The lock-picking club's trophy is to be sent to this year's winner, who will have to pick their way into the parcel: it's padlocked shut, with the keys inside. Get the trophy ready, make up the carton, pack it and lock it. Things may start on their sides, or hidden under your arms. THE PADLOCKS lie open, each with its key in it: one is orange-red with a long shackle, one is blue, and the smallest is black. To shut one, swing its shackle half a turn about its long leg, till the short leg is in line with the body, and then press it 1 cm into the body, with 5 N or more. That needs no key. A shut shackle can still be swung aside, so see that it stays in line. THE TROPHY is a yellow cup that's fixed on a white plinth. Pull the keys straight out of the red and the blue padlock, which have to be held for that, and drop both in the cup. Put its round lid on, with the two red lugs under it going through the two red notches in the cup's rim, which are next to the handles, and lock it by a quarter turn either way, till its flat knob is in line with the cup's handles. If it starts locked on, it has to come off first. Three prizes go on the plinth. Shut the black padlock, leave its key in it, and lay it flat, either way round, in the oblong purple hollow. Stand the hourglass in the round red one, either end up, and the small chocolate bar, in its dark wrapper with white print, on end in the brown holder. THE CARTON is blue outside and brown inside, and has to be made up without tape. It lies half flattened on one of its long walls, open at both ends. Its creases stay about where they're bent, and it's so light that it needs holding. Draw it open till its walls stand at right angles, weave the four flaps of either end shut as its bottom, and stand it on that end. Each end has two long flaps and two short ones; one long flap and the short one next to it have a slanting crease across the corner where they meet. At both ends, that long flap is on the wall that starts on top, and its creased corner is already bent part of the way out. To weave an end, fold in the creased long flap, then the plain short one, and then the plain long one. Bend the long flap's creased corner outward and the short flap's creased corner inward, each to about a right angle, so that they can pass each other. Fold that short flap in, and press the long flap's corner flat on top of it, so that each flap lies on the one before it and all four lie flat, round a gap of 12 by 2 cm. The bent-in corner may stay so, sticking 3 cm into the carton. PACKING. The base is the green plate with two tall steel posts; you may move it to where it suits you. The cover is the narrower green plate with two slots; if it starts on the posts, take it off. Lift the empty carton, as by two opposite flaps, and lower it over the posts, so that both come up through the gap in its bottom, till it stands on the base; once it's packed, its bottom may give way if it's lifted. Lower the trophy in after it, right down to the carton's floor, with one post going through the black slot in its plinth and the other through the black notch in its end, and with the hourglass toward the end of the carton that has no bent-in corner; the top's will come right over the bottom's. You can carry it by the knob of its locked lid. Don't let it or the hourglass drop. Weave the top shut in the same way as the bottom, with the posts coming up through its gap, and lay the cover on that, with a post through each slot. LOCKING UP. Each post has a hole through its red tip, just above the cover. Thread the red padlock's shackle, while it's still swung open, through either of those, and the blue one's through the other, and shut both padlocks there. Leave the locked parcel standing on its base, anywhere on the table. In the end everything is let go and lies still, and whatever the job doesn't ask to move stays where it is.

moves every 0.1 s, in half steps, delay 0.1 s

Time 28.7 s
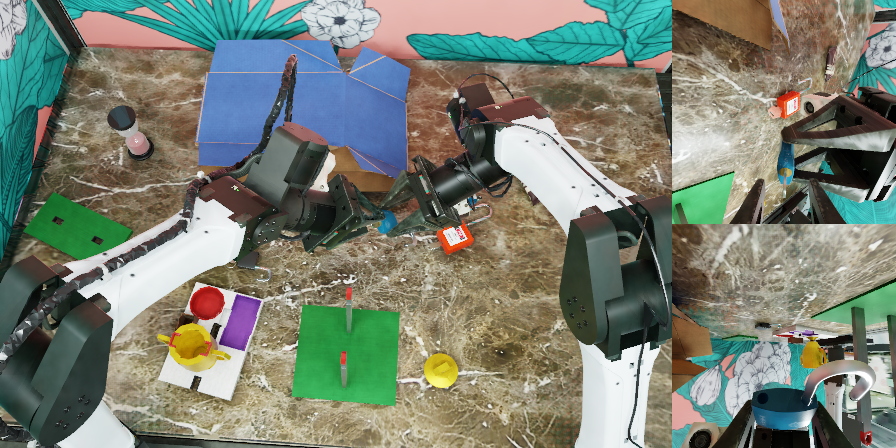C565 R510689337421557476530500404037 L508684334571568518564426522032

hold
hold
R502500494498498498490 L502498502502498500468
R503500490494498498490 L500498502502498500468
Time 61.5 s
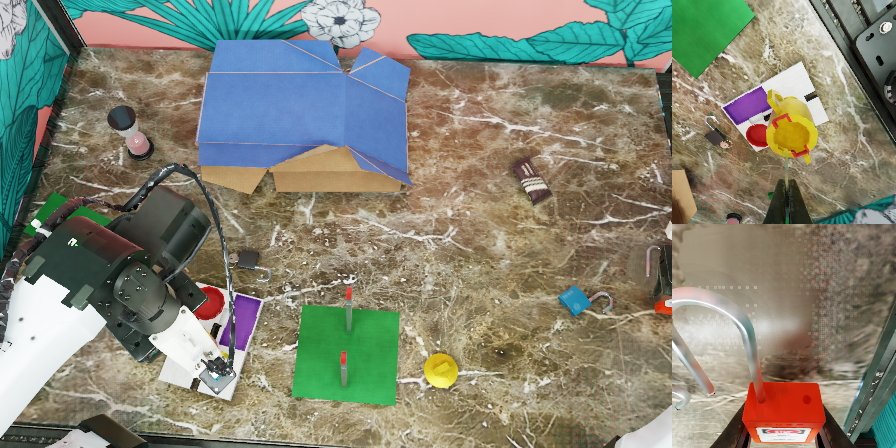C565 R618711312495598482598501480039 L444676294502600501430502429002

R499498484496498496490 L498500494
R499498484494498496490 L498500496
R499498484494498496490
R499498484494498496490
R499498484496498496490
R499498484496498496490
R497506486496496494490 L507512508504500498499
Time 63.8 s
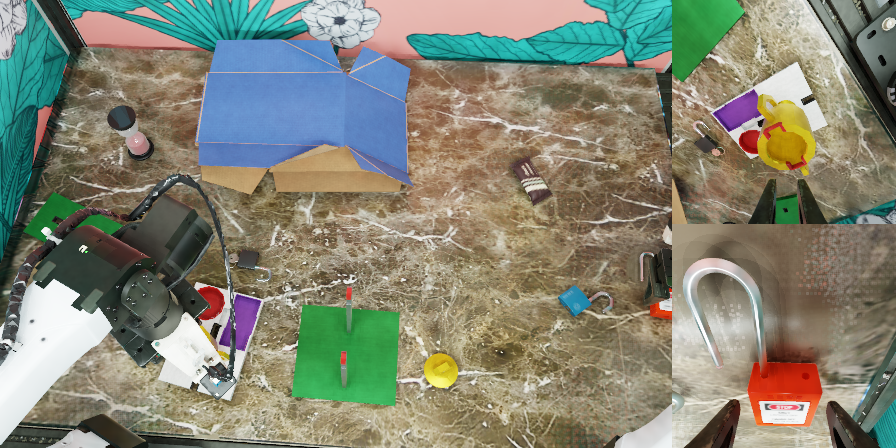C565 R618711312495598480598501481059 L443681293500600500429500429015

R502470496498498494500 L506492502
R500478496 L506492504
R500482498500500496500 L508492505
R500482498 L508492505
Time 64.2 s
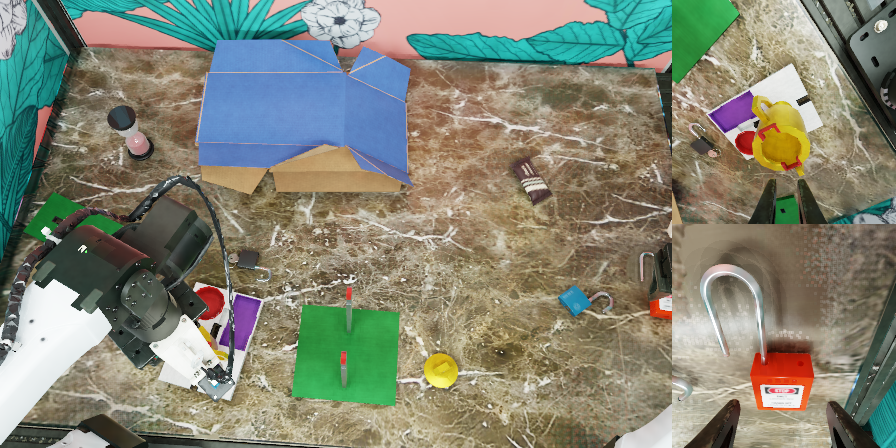C565 R618709312495598480598501481059 L443681292500600498429499429015

R500482498 L508492505
R502482498 L508494505
R502482498 L506494506
R502482500 L506496504
R502484500 L506496504
R502486500 L506496504
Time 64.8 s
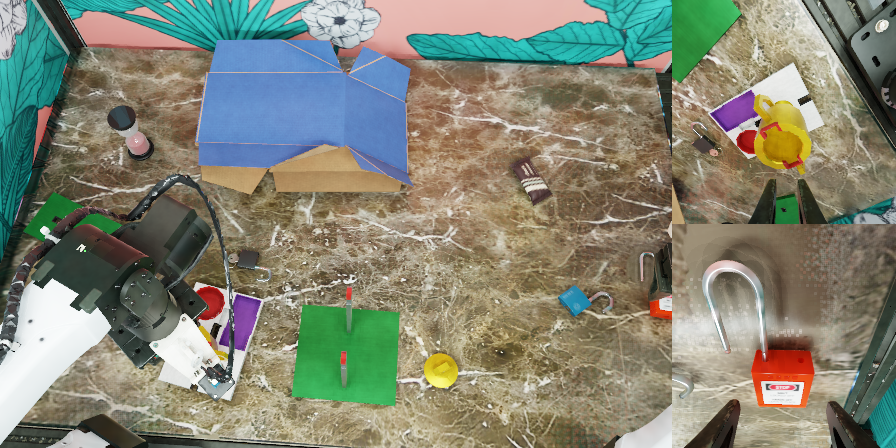C565 R618708312495598479598501481059 L443680293500600499429499429015

R502486500 L504496504
R502486500 L504496504
R502486500 L506496504
R502486500 L506496504
R502486500 L506496504
R502488500 L506498504
R500492500 L506498504
L504498504
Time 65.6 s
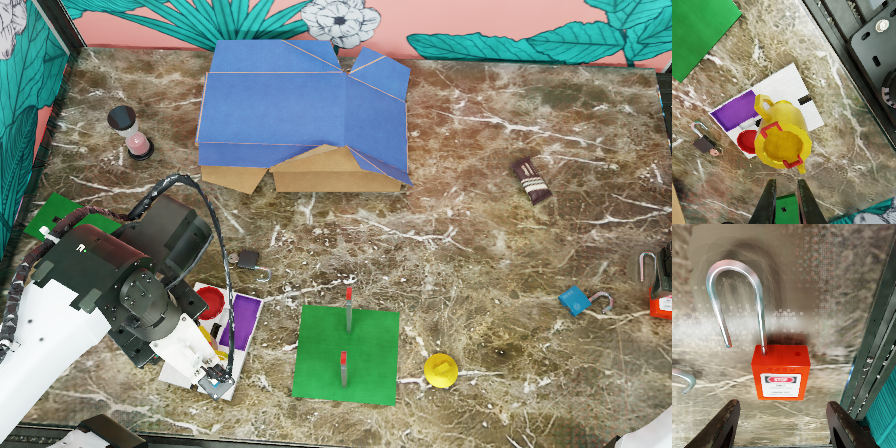C565 R618707312496598480598500480059 L443680293500600499429499429015

L504498504
L506498504
L506498502
R467498514516506503500 L515502515498478496540
R434494527533514508500 L524504526495458492540
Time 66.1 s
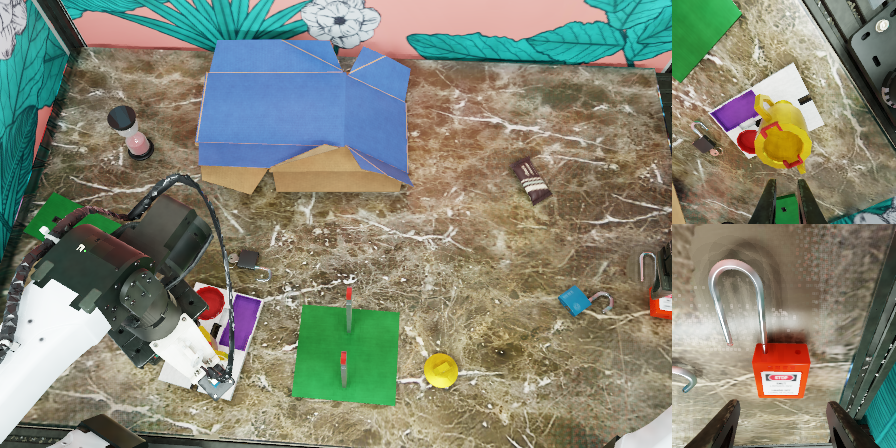C565 R618706312497598480598499480059 L443680293500600499430499429024

R396474533549520513500 L531504536495434488522
R377458543559526516500 L533500542497420486500
R369448547563530520500 L533496544499410486500
R367446549562530526500 L533494546499406486500
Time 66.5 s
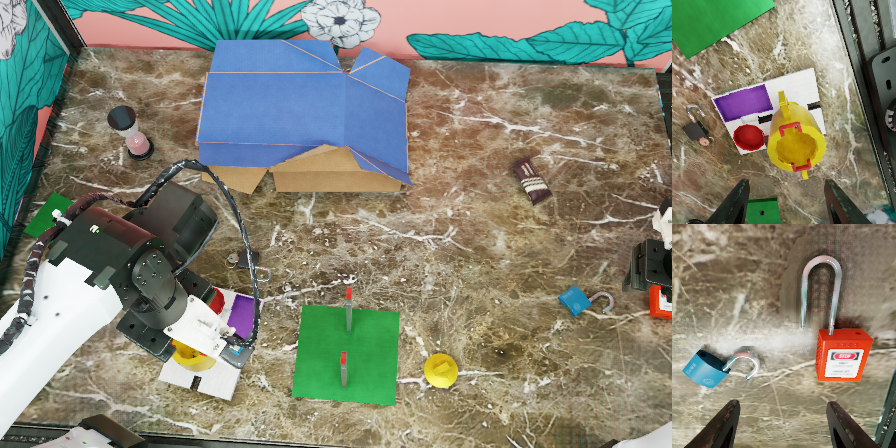C565 R603700314494600501596506474059 L445681296502600496452497412055

R367446547559528536500 L533498544497404488500
R367446547555526542500 L531500544495402488500
R367440547551522549500 L531502546495402488500
R363434547550516555500 L529502546495402488500
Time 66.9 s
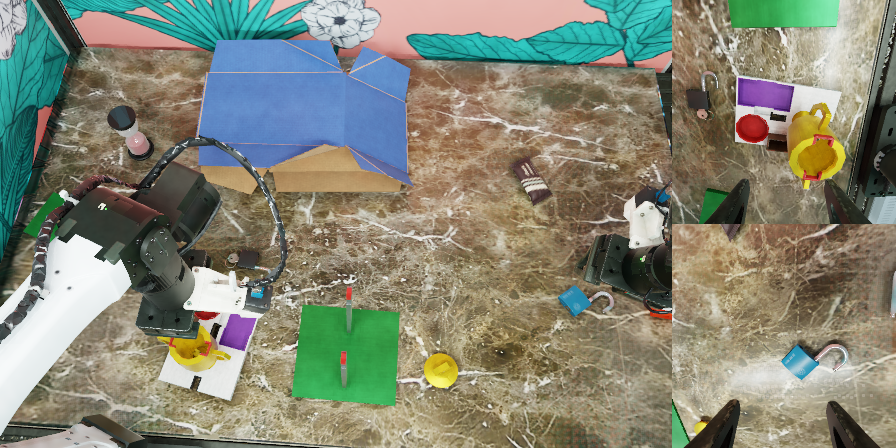C565 R582690317483594529591526469059 L448681301505600496495496400055

R363428547546510559500 L529502548495402488500
R361426546544506563500 L529502548495402488500
R359420544539500568500 L527504548493402488500
R359414542537494570500 L527506548493402488500
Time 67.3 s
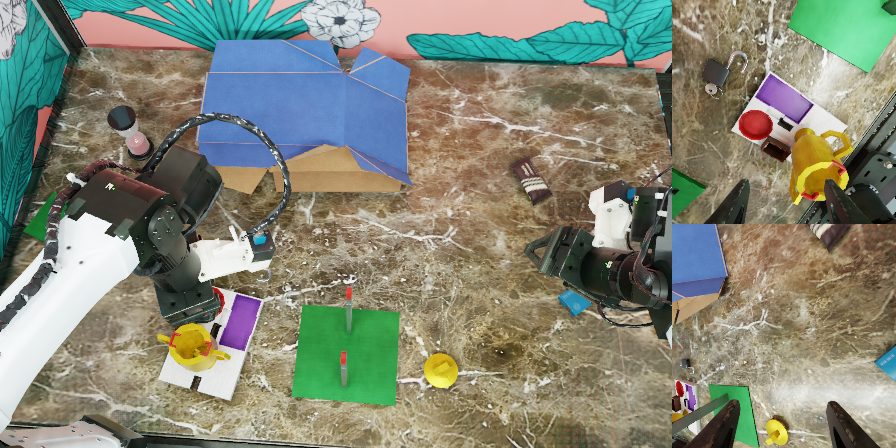C565 R561680319463580547580553473059 L449682306509600496539492408055

R357410546531488572500 L526508550493402490500
R355410548525482572500 L526508550493402490500
R356410540521476573500 L524510553491402491500
R358410532515472573500 L522512553491402491500
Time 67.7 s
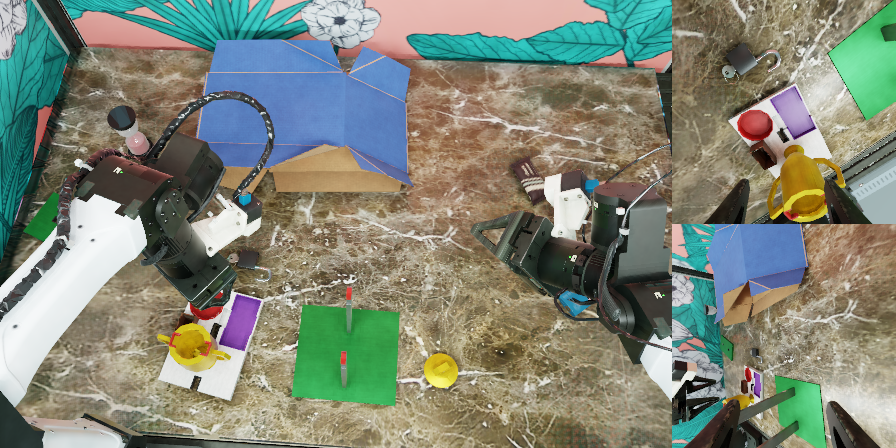C565 R539669322438559551560578483059 L451684311512599495575488436055

R373414523510470565500 L522514553491402491500
R385418518508470558500 L522514553491402491500
R423438515505482542500 L522514553489404491500
R451452513504490530500 L520516555489404491500
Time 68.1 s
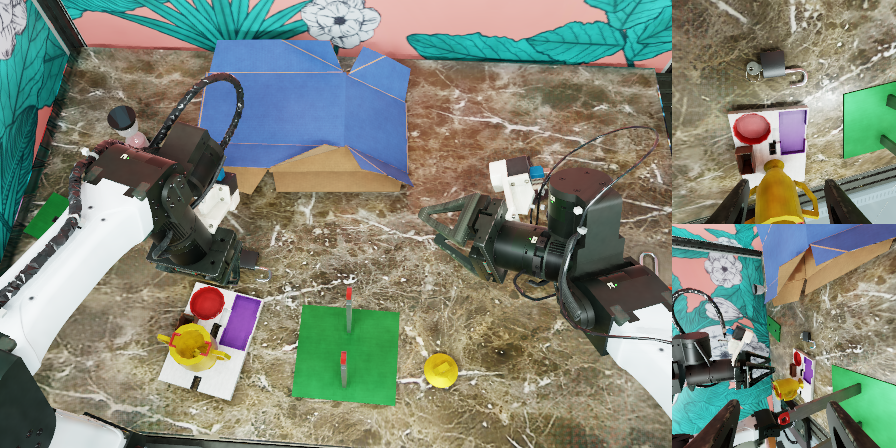C565 R521662323419541541539591486059 L452687316514599495596485476055

R477464512503496518500 L518518553487404491500
R487482511503498510500 L516520551487402491500
R491484511505498508500 L516522551487402491500
R491484511508496505500 L516522551485404491500
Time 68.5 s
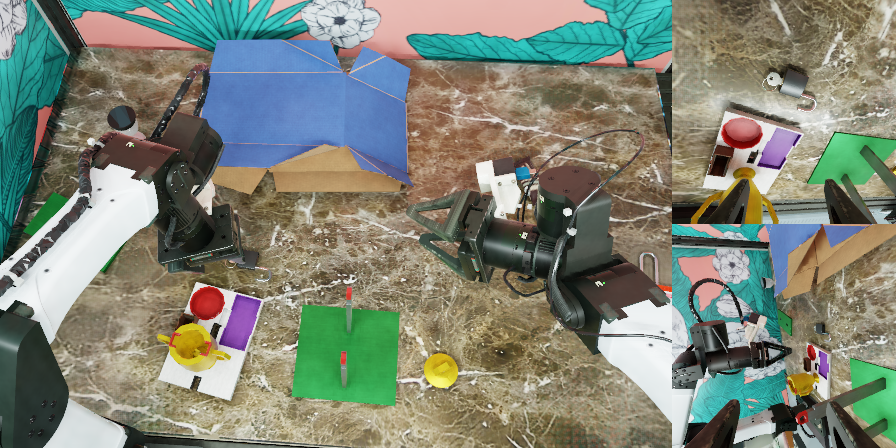C565 R518661323416537539532593481059 L453690321517598495596484522055

R491484513510496505500 L516524551485404491500
R491482513512496505500 L516526553483404491500
R491482513512496505500 L514528551483404491500
R491482513512496505500 L512528551481404491500
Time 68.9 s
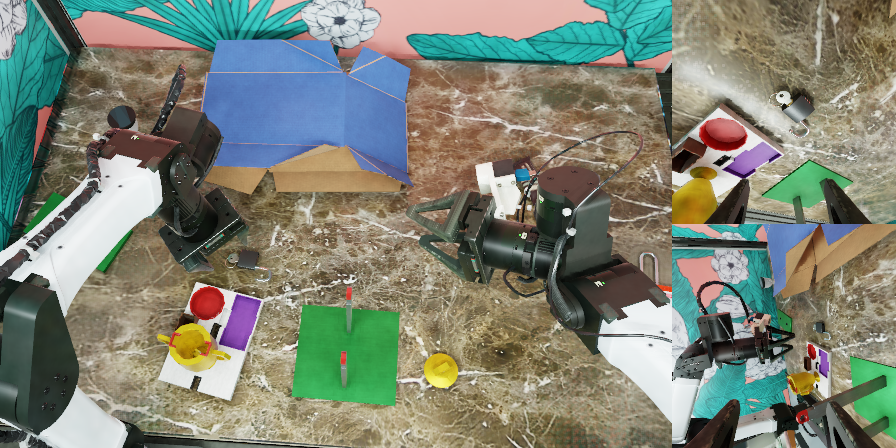C565 R518661323416538539532592479059 L454694327521598495577487563055

R491482513512496505500 L507528544479404493500
R491482513512496505500 L505528540478404496500
R491482513512496505500 L504520528482422497500
R491482513512496505500 L505512518486438499500
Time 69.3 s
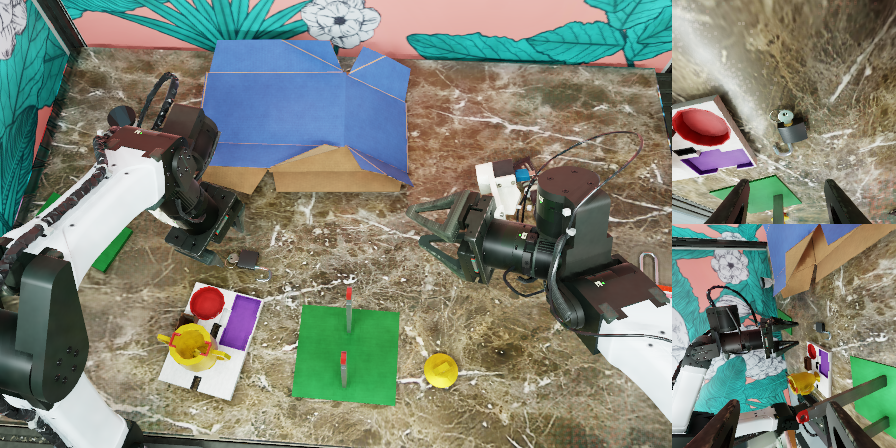C565 R518661323416538539532592479059 L454699331523597495542495591055

R491482513512496505500 L507504512492460499500
R493480513512496505500 L507502510496476498500
R493480511512496505500 L507502510498486498500
R493480511512496505500 L507502510500492498500
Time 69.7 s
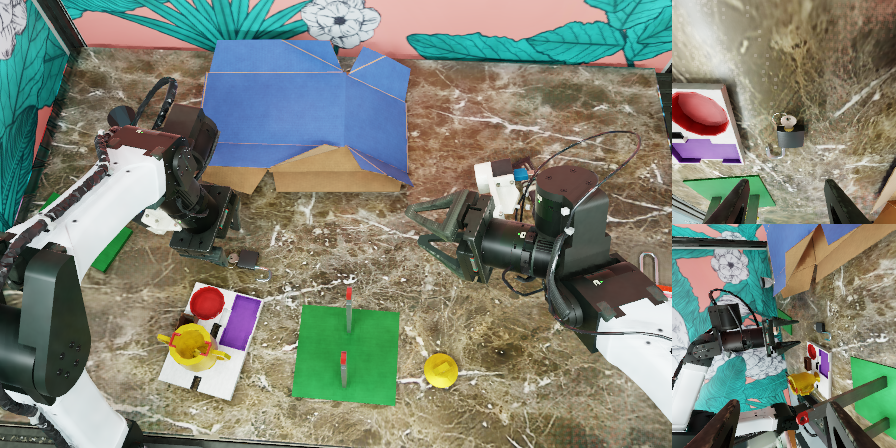C565 R518661323416538539532593479059 L453699332523597495524500597055

R493480511512496503500 L507502510500494498500
R495480510512496503500 L507502510
R495480510512498503500 L507502510
R495482510512498503500 L507502510
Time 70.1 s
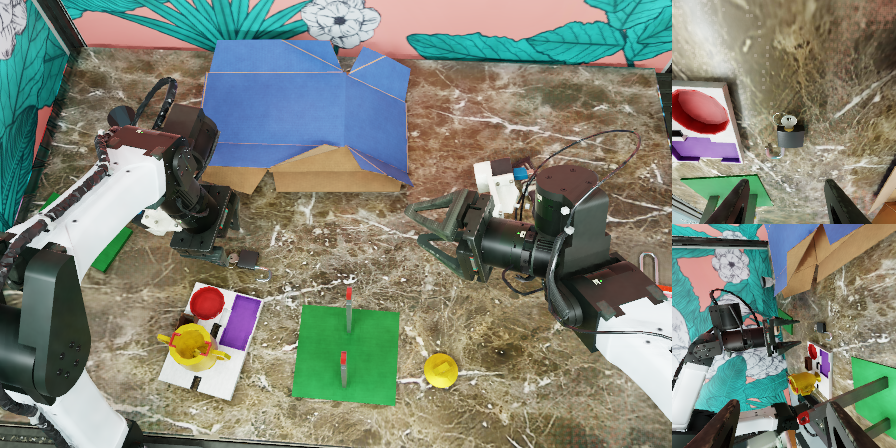C565 R517661323416537538532593480059 L454699332523597495522500597055

R495482510512498503500 L507502510
R495482510512498503500 L507502508
R495482510512498503500 L504504504
R495482510512498503500 L504502502
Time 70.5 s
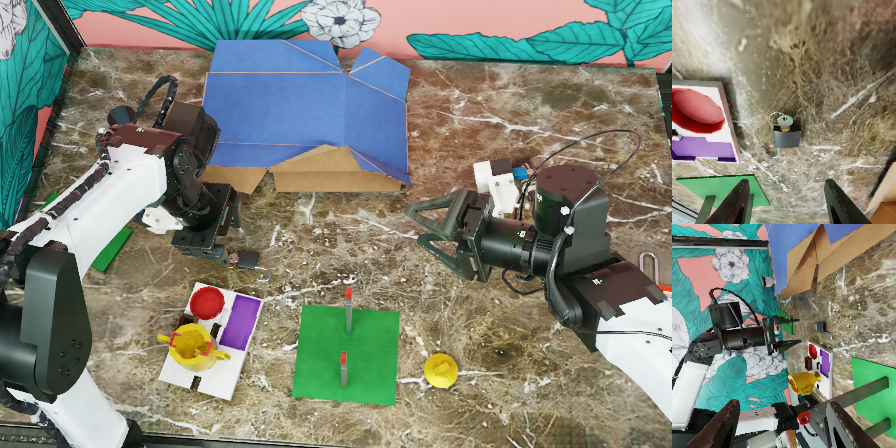C565 R517661323415537539532593480059 L454700333523597495521500598055

R495484508510498503500
R496488506508498501500
R498492504
R498494502
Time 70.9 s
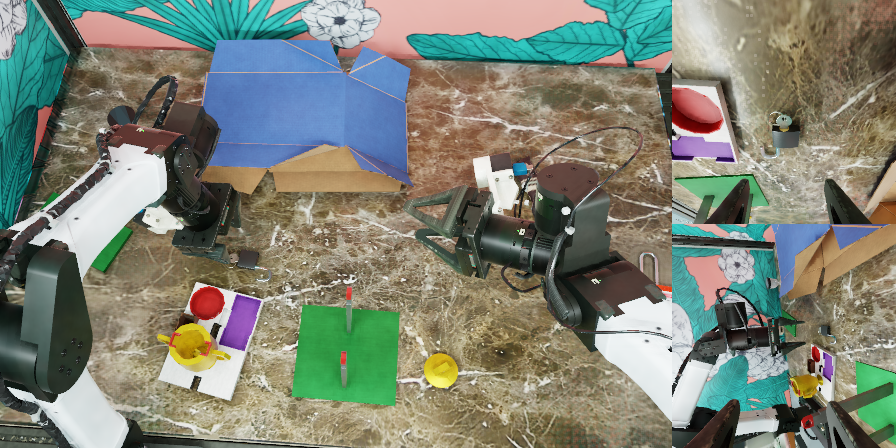C565 R517659324415535540531594483059 L454700333524597495521500598055

R498496502
R498496502
R500496502
R500496500
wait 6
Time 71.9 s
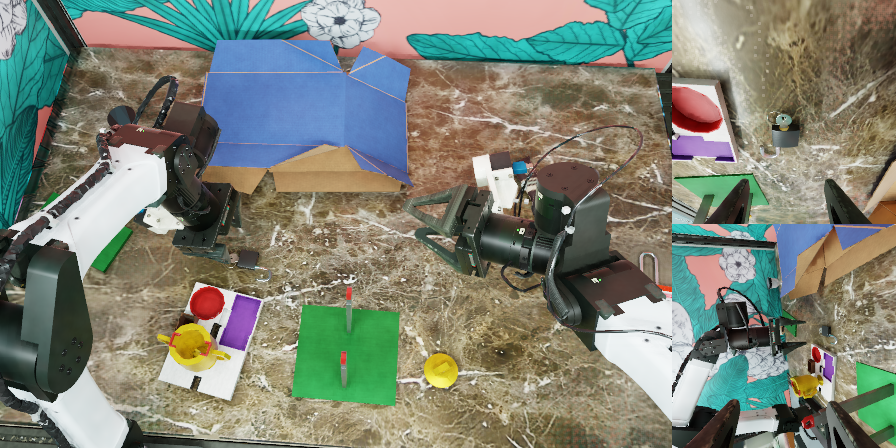C565 R517659324415535539531594484059 L454700333524597495521500598055

L508524495500502500500
L517548491500504500500
L521570487
L523580484498504498500
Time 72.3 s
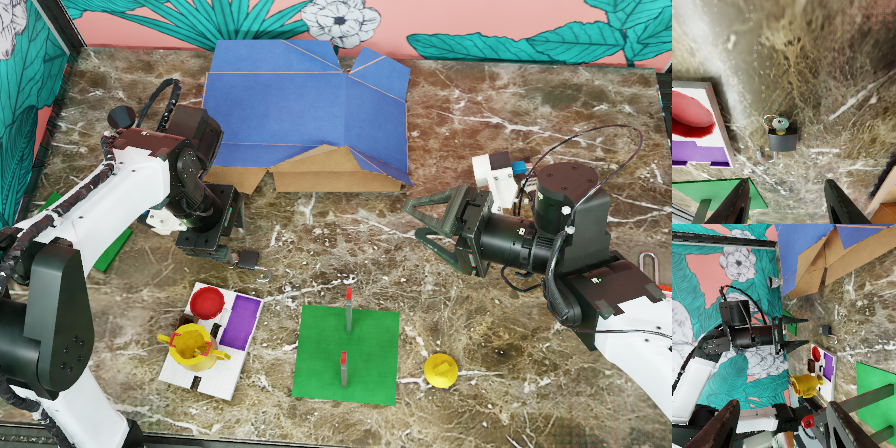C565 R517659324415535539531594485059 L455701334524597496521499598055

L519570489500502498500
L515560491500502498500
L511544491
L507534487498500500500
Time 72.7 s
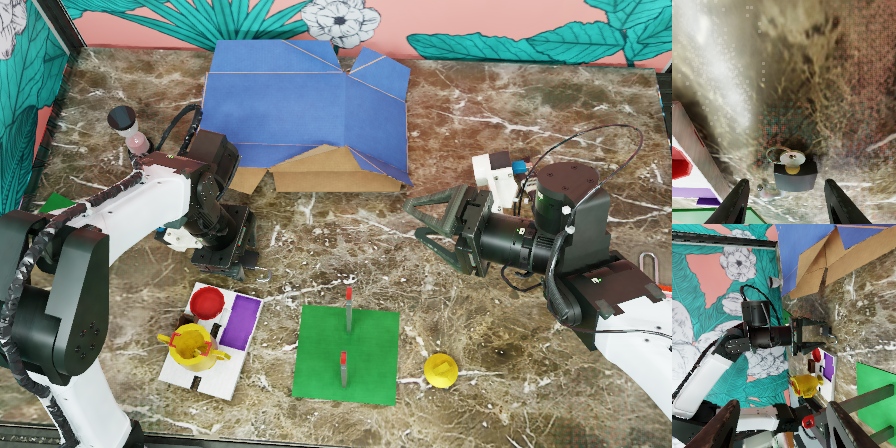C565 R517659324415534539531594485059 L458714331524597493524501597055

L503522488
L501514488
L498506500498498502500
L497498510502496500500
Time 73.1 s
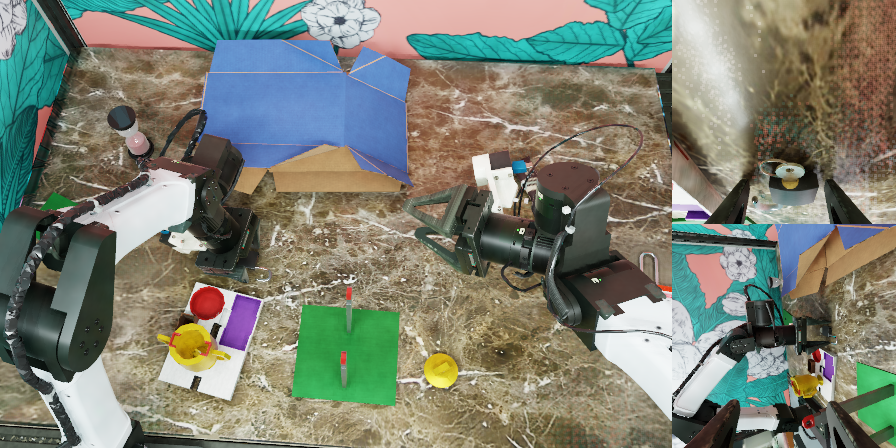C565 R517659324415534539531594485059 L459716331525597494524500597055

L497498510
L497498508
L498498504
hold
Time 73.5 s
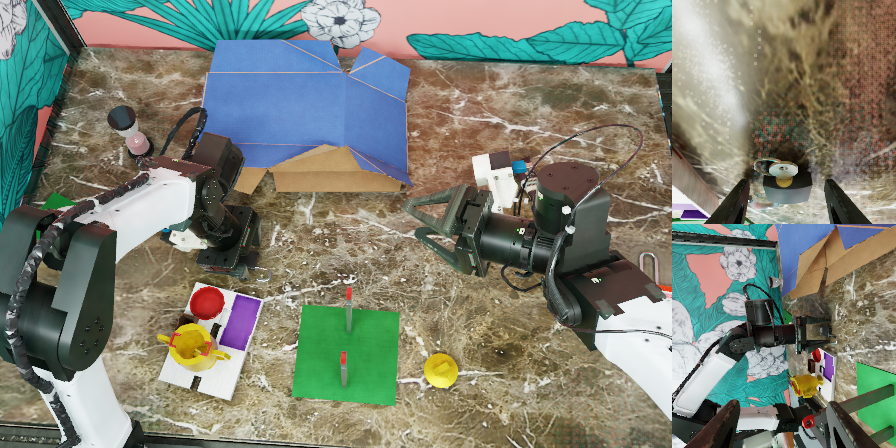C565 R517659324415534539531594485059 L459715332525597495524499597055

hold
hold
hold
hold
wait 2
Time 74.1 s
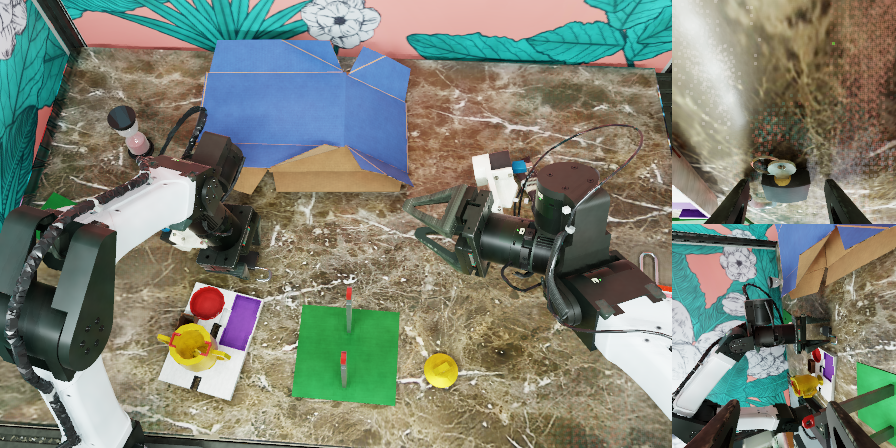C565 R517659324415534539531594485059 L459715332525597495523499597055

R500500500500500502487 L496502494496500502460
R500498502500500502487 L493502488494500502460
R498500500500500502492 L493502482492500505478
R498502498 L491502479490500505487
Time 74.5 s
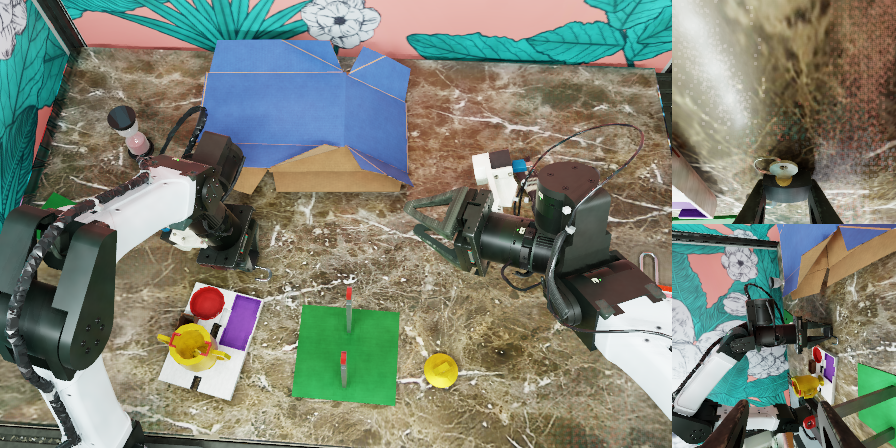C565 R517658325414534539531594486047 L459715332525597495523499597029

L498478470486502503487
R502506498 L506454464484504501487
R500506498 L536420469483508491490
R500506498 L564396474483510483490
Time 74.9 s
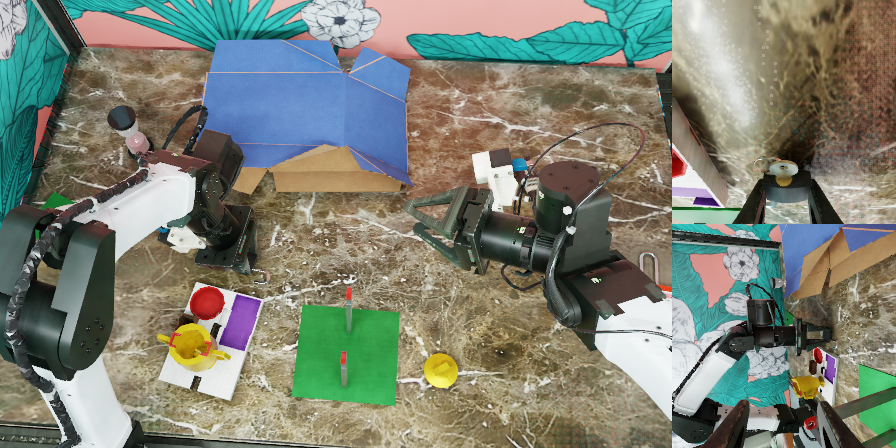C565 R516658325414533540530594487047 L459713330524597490523504597030

R500506498 L591380478484514475490
R502506498 L599376477482516471490
R500506498 L596382471480516471490
R500506498 L594390469476516474490
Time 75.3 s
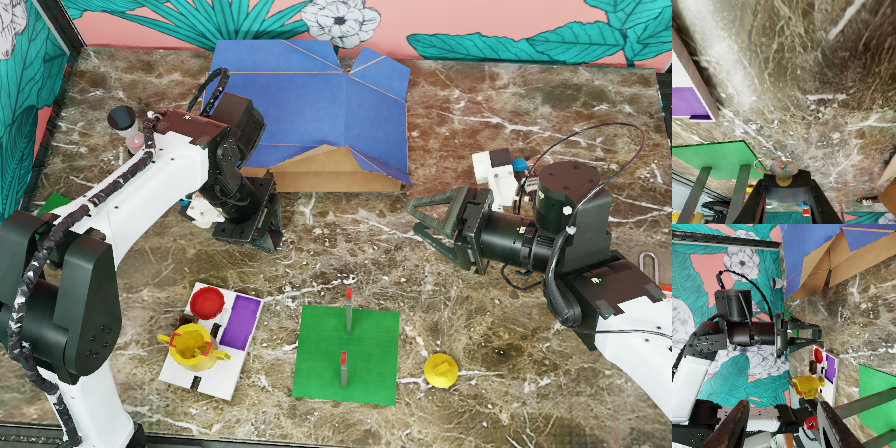C565 R516658325414533540530594487047 L473695333534593487530502595030

R500506498 L592400468474516476490
R500506498 L594400467474518476490
R500504500 L584406474478514477490
R500502502498502500500 L575414479481512479490
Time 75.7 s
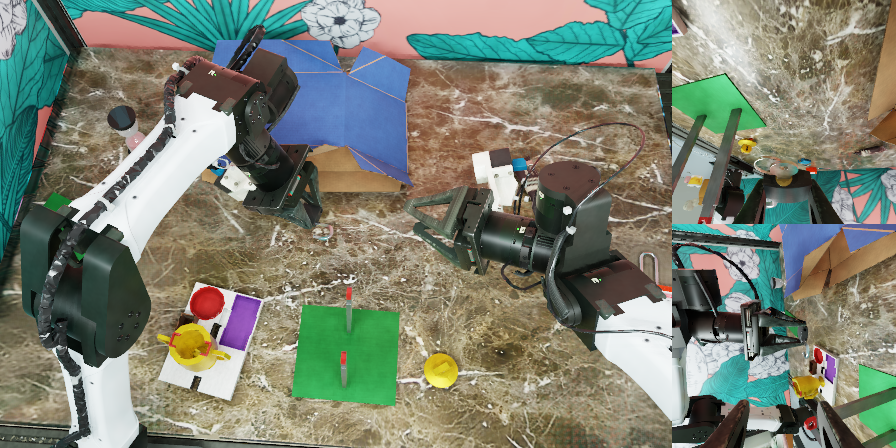C565 R516658325414533540530594487047 L488679335544587481539501592030

R489504513502504500500 L551440490487508485490
R476508524504506500500 L534460500493506488490
R462516531 L518484495496504494490
R454524533498506500500 L511494491496504496490
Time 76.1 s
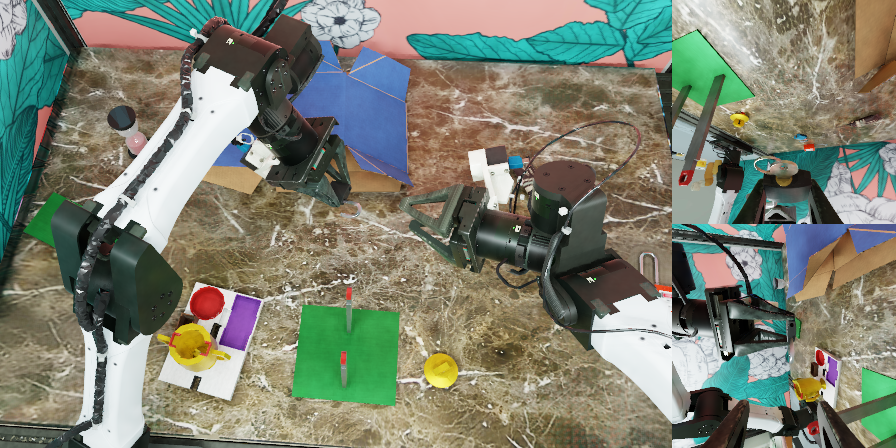C565 R514658326414532540530595489047 L496670338550584479542498591030

R460524527494504500500 L507496487496502496490
R469520520494502500500 L507494487496502496490
R485514513494504500500 L507494487496502496490
R492514507496504498500 L507494487496502496490
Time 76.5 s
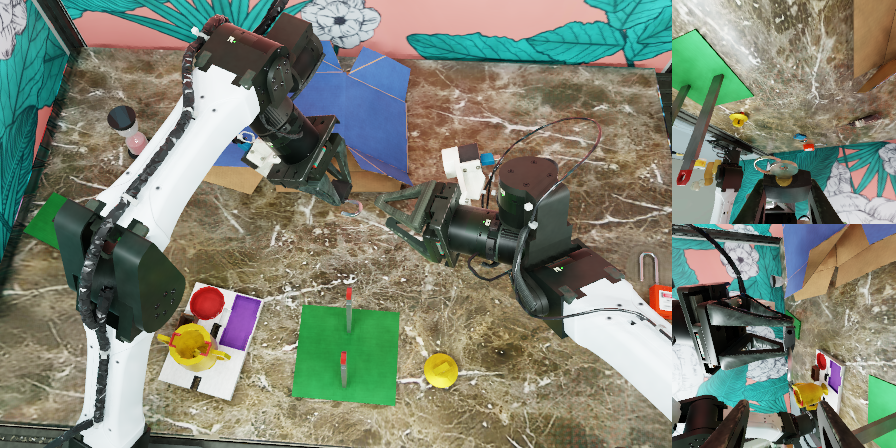C565 R508661328414533538530594487047 L497670338550584478542498591030

R498512506496504498500 L507494487496502496490
R498512506 L507494487496502496490
R500512506 L507494489496502496490
R500512506 L505496490
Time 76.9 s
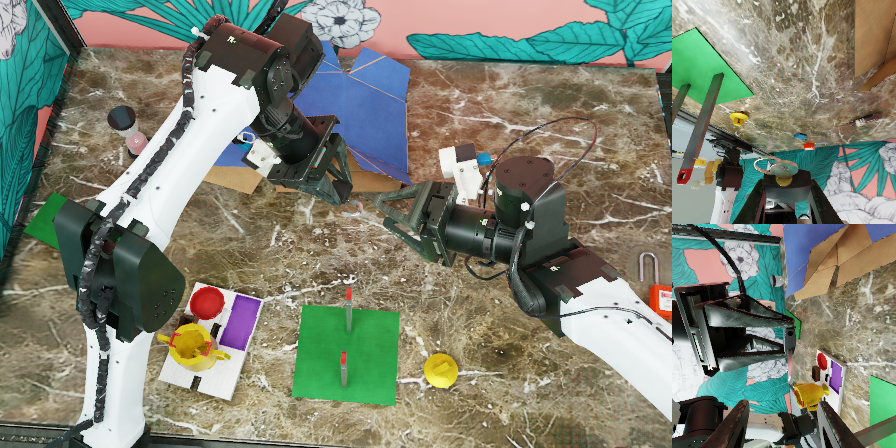C565 R507661328414533538530594487047 L497669338551583478542499591030

R500512506 L505496492
R500512506 L504498494
R500512506 L502498496
R500512504 L502498496
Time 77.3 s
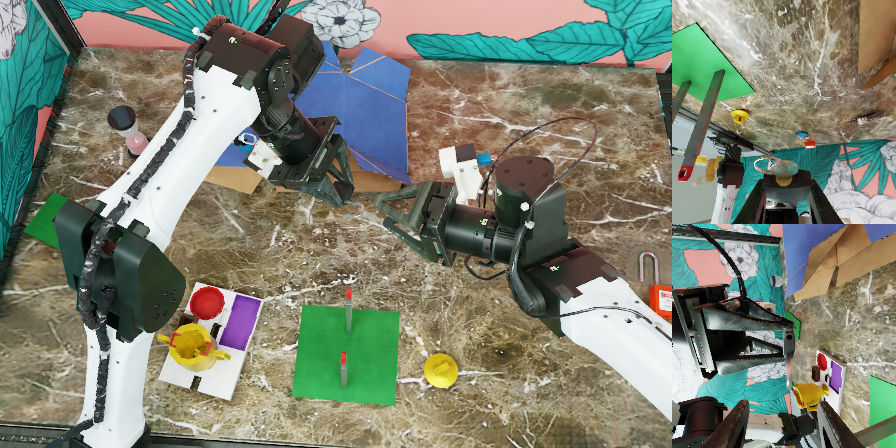C565 R507661329414533539530594487047 L497669337551583477542499591030

R498508504 L502498496
R498504502 L502498496
L502498496
L502498496
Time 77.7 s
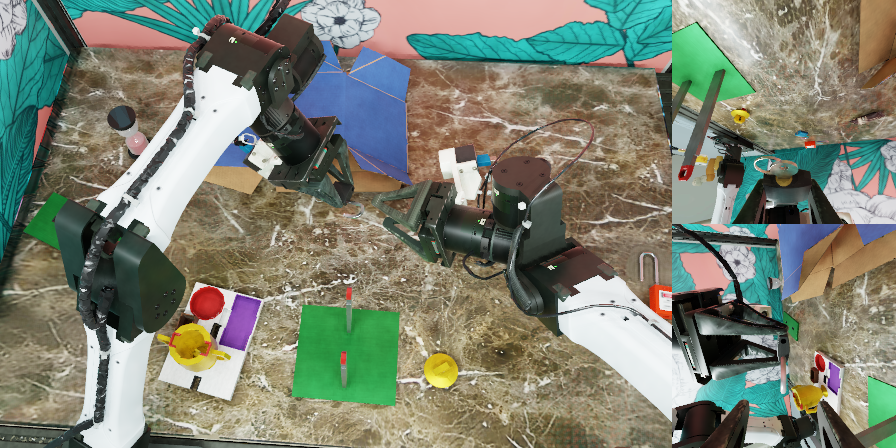C565 R507663329414534539531594485047 L497669337551583477542499591030

hold
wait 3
R489500511502502500486
R477502520506502500486
R470506524506502500492
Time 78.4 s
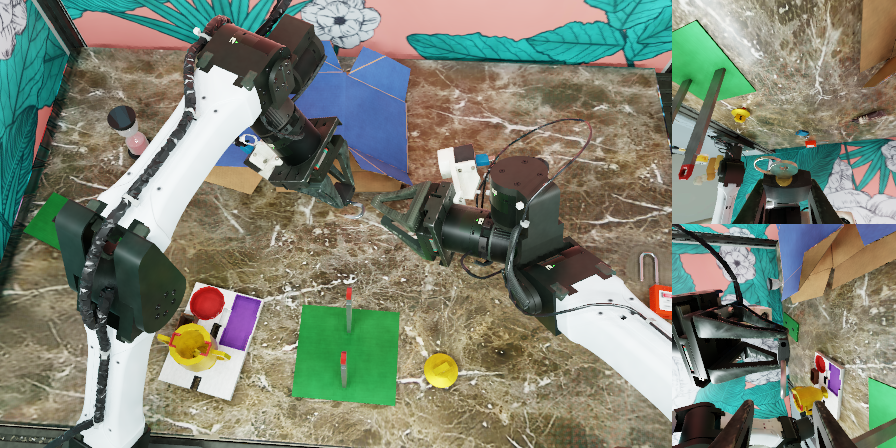C565 R506663330415534539531594485037 L498669337551583476542500591030

R469506522
R475506518
R477504514500502500500
R487500509
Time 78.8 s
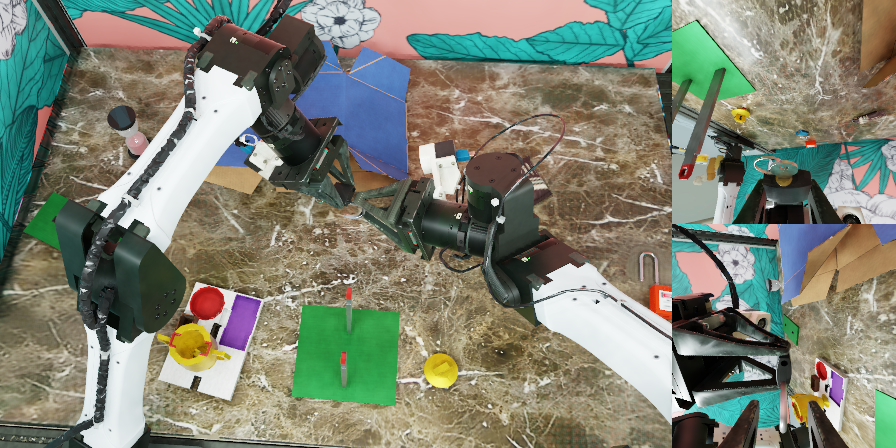C565 R501665332415534540531594486033 L498669337551583476542500591030

R494498506
R502500502
R502504498498498500500
R502504496
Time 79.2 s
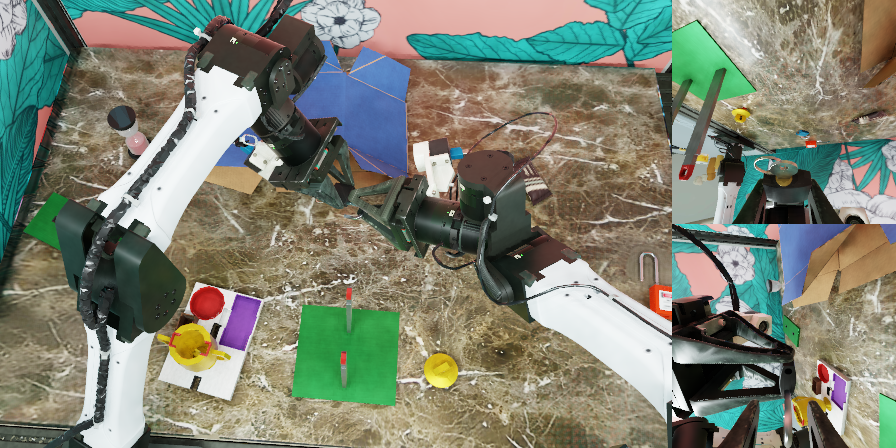C565 R499665333415534540531594486033 L498669337551583476542500591030

R502504496
R502504496
R502504496
R502504496
R502504496
R500504496
R500504496
R500504498
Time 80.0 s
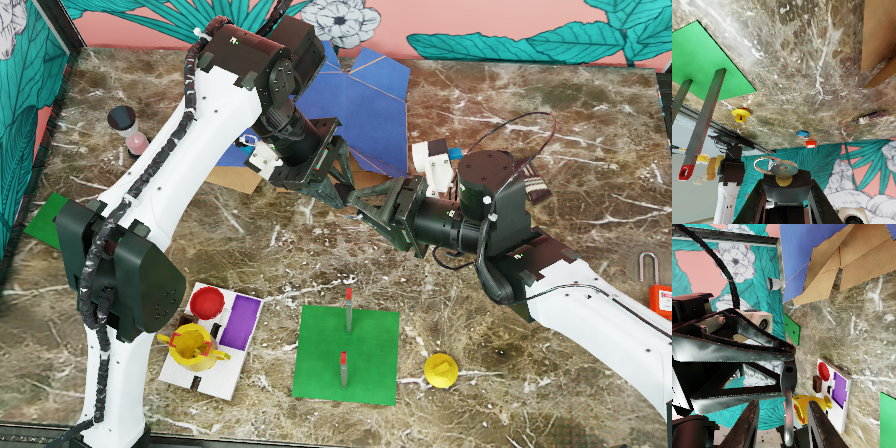C565 R499665333414534539531594486033 L498669337551583476542500591030

R502506498
R502506498
R500506498
R500506498
R505522492494500496500
R509540485490500495500
R509540485490500495500
R507538485490500495500
R502512496496500498500
R498490504502500500500
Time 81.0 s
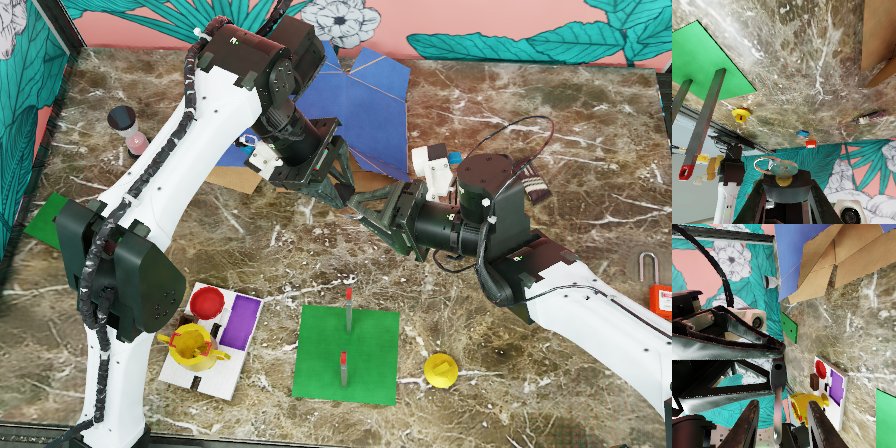C565 R499667332414535538532594485033 L498669337551583476542500591030

R498490504
R498492504
R500496502
hold
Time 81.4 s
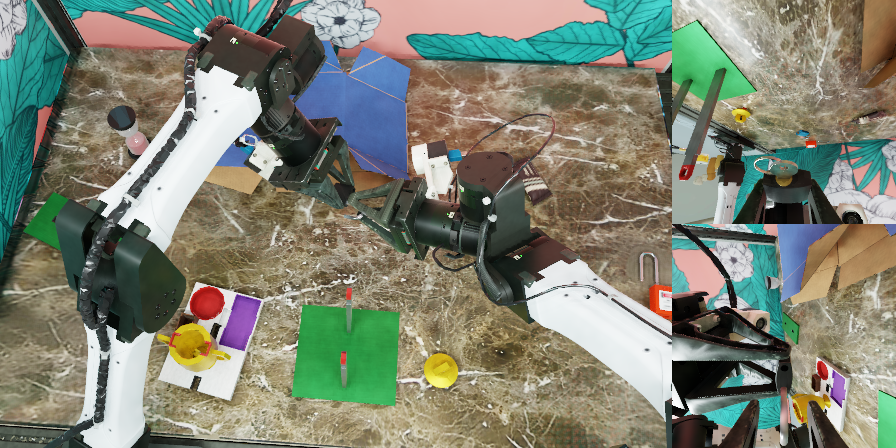C565 R499666332414534538531594486033 L498669337551583476542500591030

hold
R500498500500500500468
R500498500500500500468
R500498500500500500488
